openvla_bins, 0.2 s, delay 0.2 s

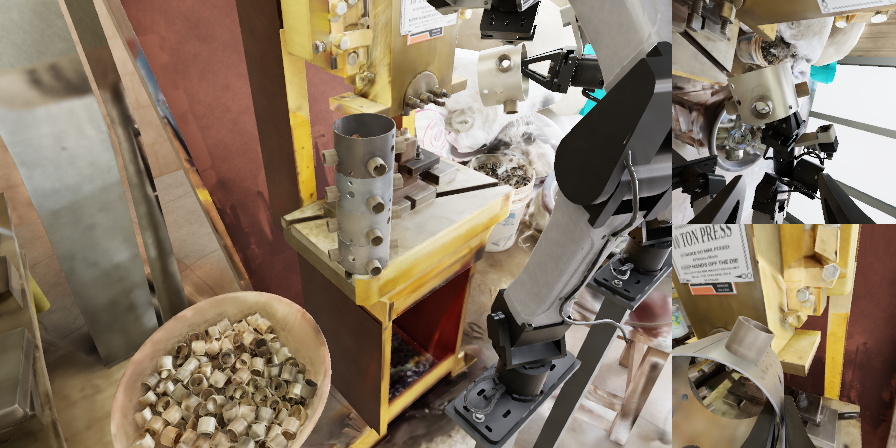R 356 -303 801, -88 -25 41, 48 -47 74, 7. L 263 -299 616, 40 -2 92, 21 -97 -11, 55. Camera 568, -5 -80 -59

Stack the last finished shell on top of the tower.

127 124 120 133 121 136 0 128 128 128 128 128 128 155
